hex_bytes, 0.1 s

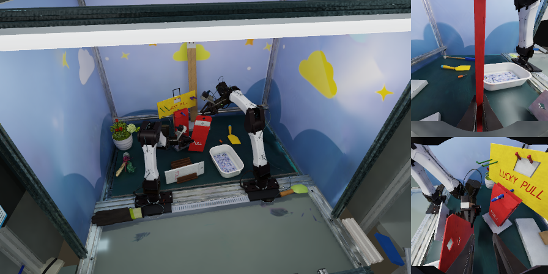R -18 756 1187, -86 49 -14, -13 6 99, 33. L -85 916 1116, 98 9 15, 15 0 -99, 9. Camera 1051, 0 62 78, 100 0 0

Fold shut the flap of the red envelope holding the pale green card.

800800800800800800A438047FF805800800800FFF
